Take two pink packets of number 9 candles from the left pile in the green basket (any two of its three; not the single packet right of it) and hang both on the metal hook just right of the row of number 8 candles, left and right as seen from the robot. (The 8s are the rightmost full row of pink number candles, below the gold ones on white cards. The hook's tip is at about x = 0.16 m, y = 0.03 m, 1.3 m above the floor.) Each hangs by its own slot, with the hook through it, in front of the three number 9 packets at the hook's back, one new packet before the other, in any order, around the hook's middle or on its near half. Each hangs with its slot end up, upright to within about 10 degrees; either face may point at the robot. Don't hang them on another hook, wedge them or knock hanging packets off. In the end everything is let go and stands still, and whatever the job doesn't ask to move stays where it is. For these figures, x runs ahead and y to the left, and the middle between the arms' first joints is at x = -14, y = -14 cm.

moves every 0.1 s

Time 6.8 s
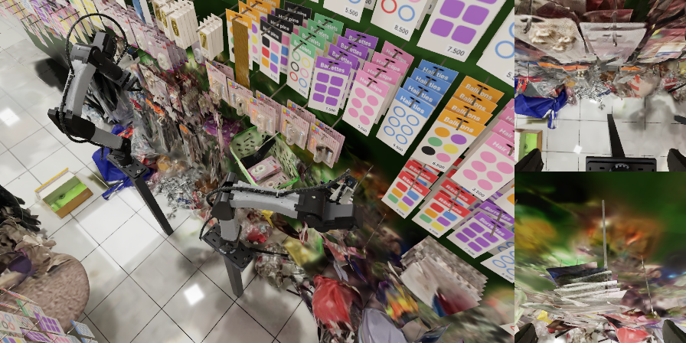C557 R565728366550556566579502438093 L368727496528588539580501440093

R486504503498500502460
R471507505496500503460
R460508507495500504479
R453504511494500502500
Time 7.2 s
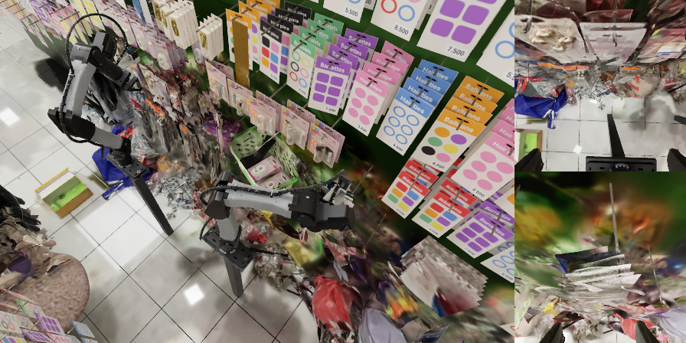C557 R560732366548560564578504437054 L368727496528588539580501440093

R453505515494500502500
R455509517494499503500
R458512518495500505500
R460513519495501505500
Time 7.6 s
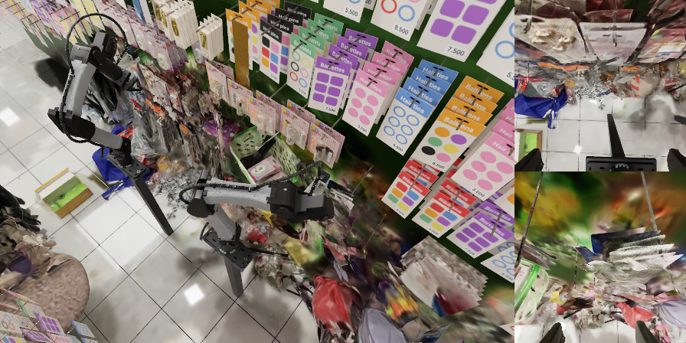C557 R545735372547564561579501439054 L368727496528588539580501440093

R461514520496502506500
R462513521496503505500
R463513521497504505500
R466513520497505504500
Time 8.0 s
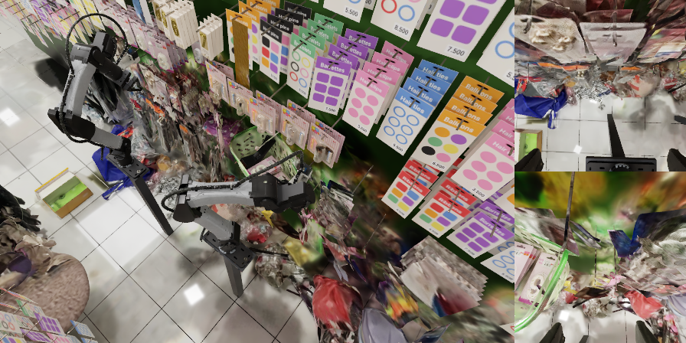C557 R531739380542569558580502440054 L368727496528588539580501440093

R469512521497506503500
R471512521497507503500
R474511520497508503500
R476510519498510502500
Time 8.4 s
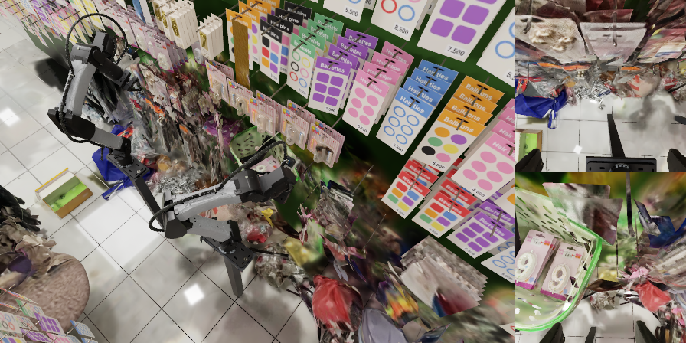C557 R520743387540573556581502441054 L368727496528588539580501440093

R478510520498511502500
R485507514499511501500
R487506515499512500500
R487505517499513499500
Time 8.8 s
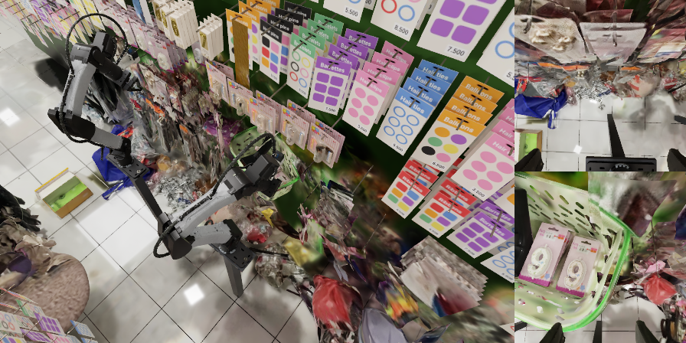C557 R510748396539576552580501440054 L368727496528588539580501440093

R490503514500511499500
R493501513501513499500
R498500510501515498500
R493501516501511498500
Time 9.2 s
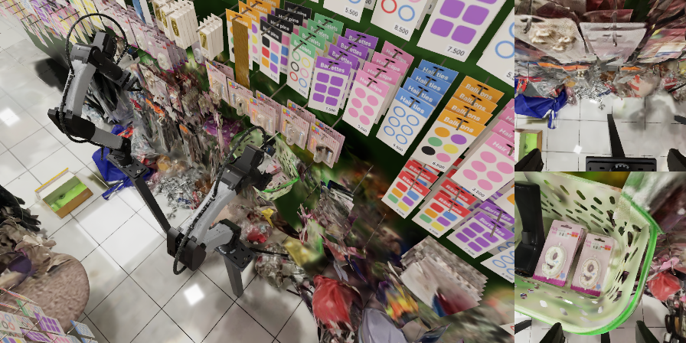C557 R503749402539577550578501437054 L368727496528588539580501440093

R496501513501510499500
R500500509502511498500
R501498508503509498500
R500496508503507498500
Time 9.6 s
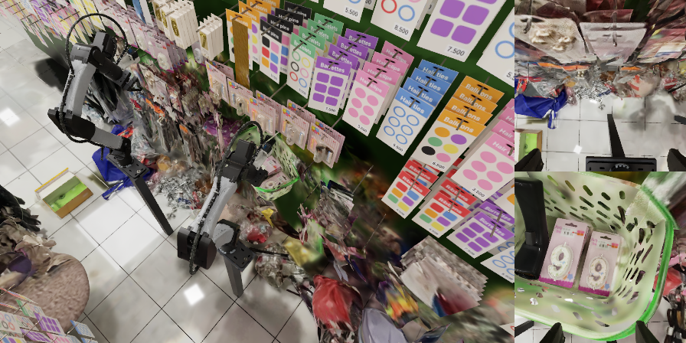C557 R500752406541579546575500434054 L368727496528588539580501440093

R501496507503507498500
R501496507503506498500
R500495507503505497500
R500494508503505497500
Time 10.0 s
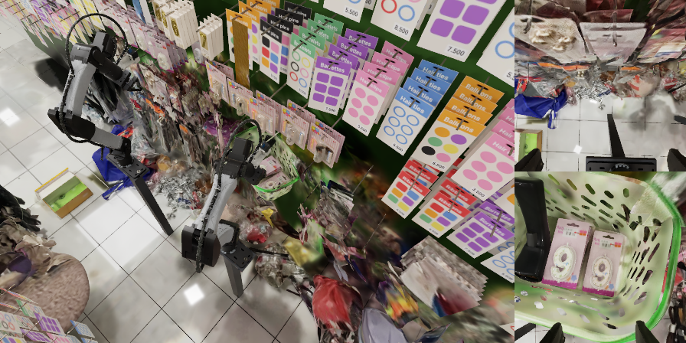C557 R499753408542579545573500432054 L368727496528588539580501440093

R501494506503504497500
R503493504503504498500
R505491502503504497500
R505491502503503497500
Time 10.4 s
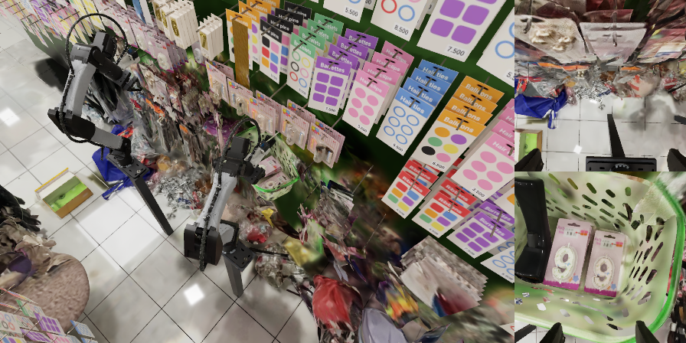C557 R498753409542579544572500431054 L368727496528588539580501440093

R504491502503503497500
R504491502503502497500
R504491502503502498500
R504491502503502498500
R504491502503502498500
R503490502503502497500
R503490502503502497500
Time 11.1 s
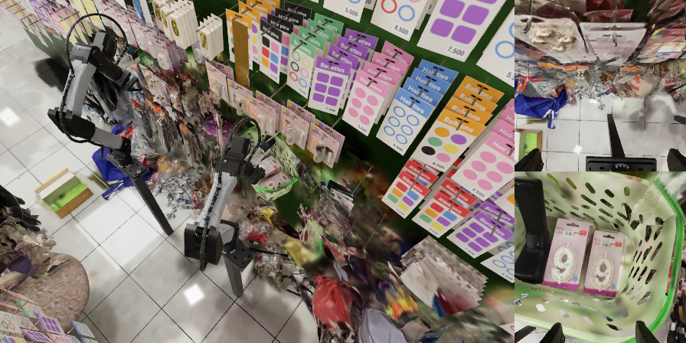C557 R498753409543579543572499431054 L368727496528588539580501440093

R504490502503502497500
R504491502503502498500
R504490502503501498500
R503490502503501498500
R503490502503501498500
R502490502503501498500
R503490502503501498500
R503490502503501498500
R503490502503501498500
R503490502503501498500
R503490502503501498500
R503490502503501498500
R503490502503501498500
R503490502503501498500
R502491502503501498500
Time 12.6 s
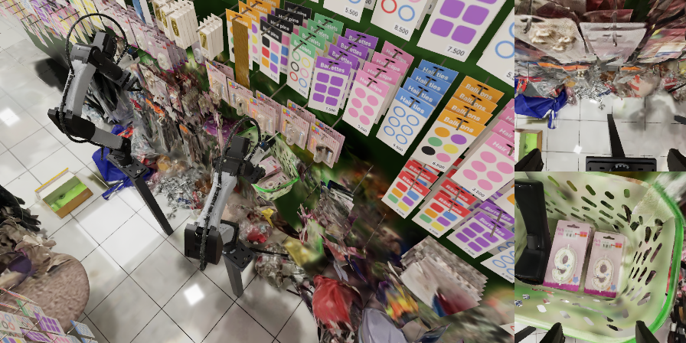C557 R498753409543579544572500430054 L368727496528588539580501440093

R502493502503501498500
R502495501
R502496500
R502496500
R502496500
R511507505502502498500
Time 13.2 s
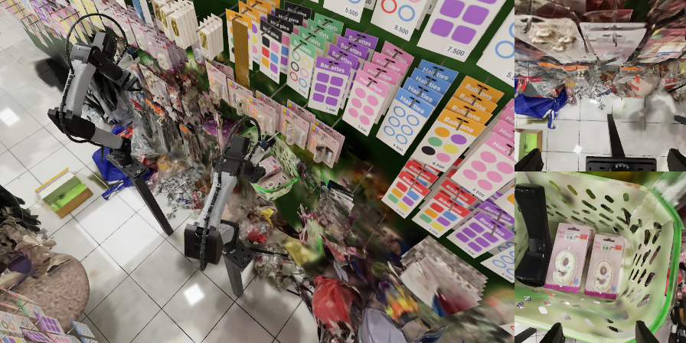C557 R499752409544578545572500430054 L368727496528588539580501440093

R521518510503503497500
R518519509502502497500
R519526512501501497500
R520526518503500496500
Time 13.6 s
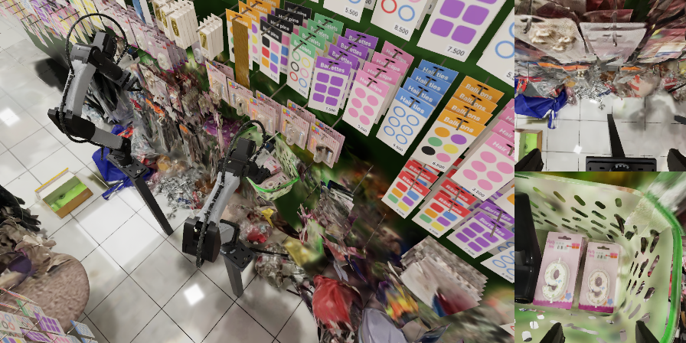C557 R504758412548576544568499427054 L368727496528588539580501440093

R516522515503500497500
R516523517503501497500
R516521521504502496500
R516524521503504496500
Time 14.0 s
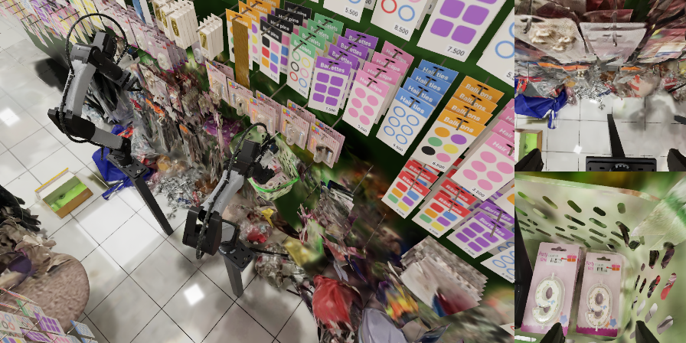C557 R509766417550575544567499426054 L368727496528588539580501440093

R515525519502505495500
R513518517503507495500
R512515516504509495500
R509514516503509496500
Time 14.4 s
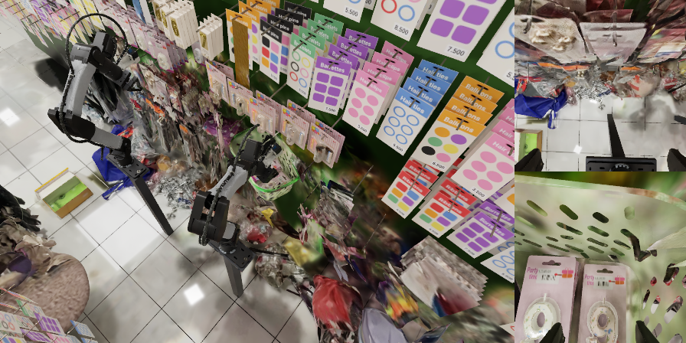C557 R513772422555573541563497422054 L368727496528588539580501440093

R506515514502509496500
R505514513501510497500
R504513513501511497500
R503510514502511498500
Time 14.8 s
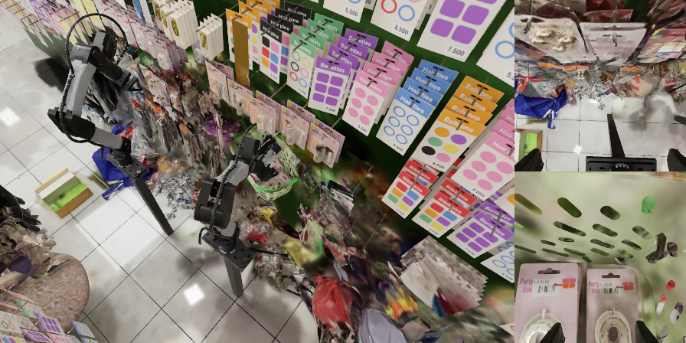C557 R513778427559573535557494418054 L368727496528588539580501440093

R503506515503511498500
R503503514503511498500
R502503513503510498500
R501504511502510499500
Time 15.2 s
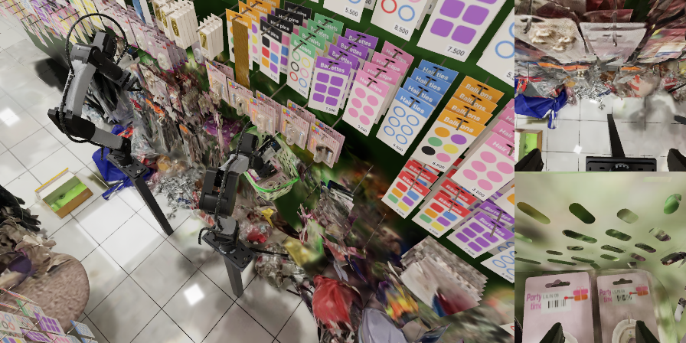C557 R513780432562572532550495413054 L368727496528588539580501440093

R500506510501510500500
R500507509501509501500
R499508508500509502500
R499507502499507501500
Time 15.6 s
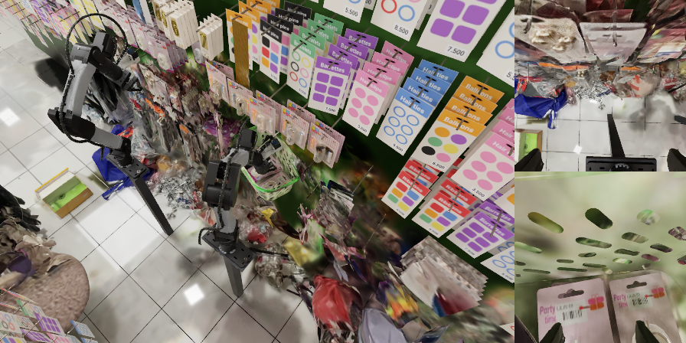C557 R513782437563572529544498410054 L368727496528588539580501440093

R497506502498506502500
R496506501498504503500
R495507502498504504500
R495507500497503504500
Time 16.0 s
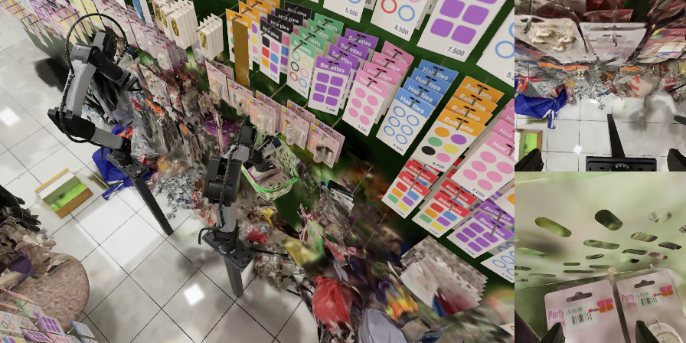C557 R513782438562573527540500408054 L368727496528588539580501440093

R492507499496501505500
R489506499496499507500
R487506499496498508500
R488507498496498507500
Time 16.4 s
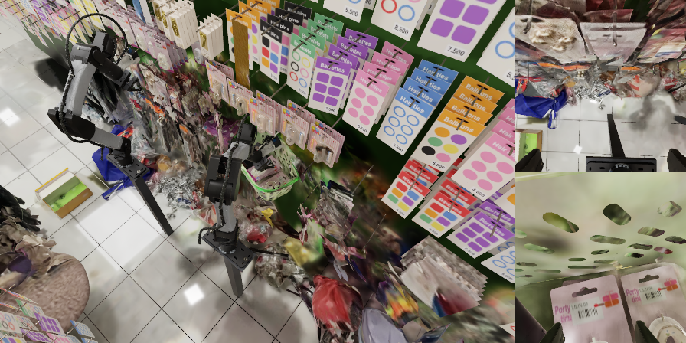C557 R511782439559577526540501408054 L368727496528588539580501440093

R491507498496499505500
R493507498496499504500
R494506498497499503500
R494506498497499502500
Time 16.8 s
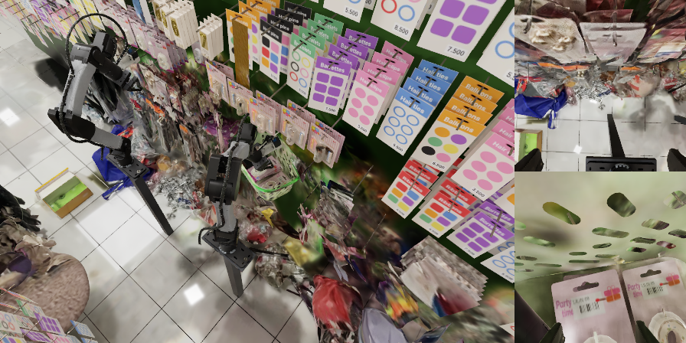C557 R510782439556579525540501408054 L368727496528588539580501440093

R495505497497499502500
R495505497497499501500
R496505498
R496505498
R496505498
R496505498
R496505498
R497504498
R498502498
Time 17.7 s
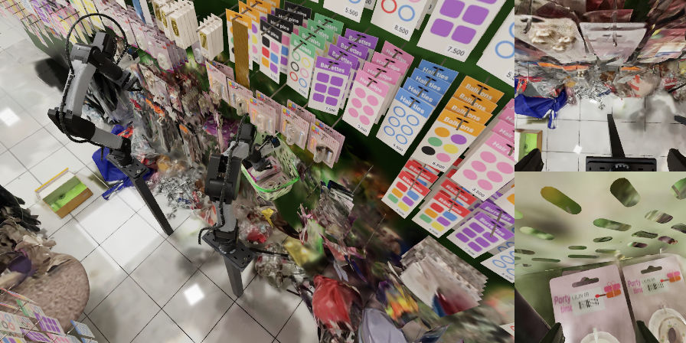C557 R509783439556579524541500409054 L368727496528588539580501440093

R499501499
hold
hold
R496501499499499503500
R493502499498498504500
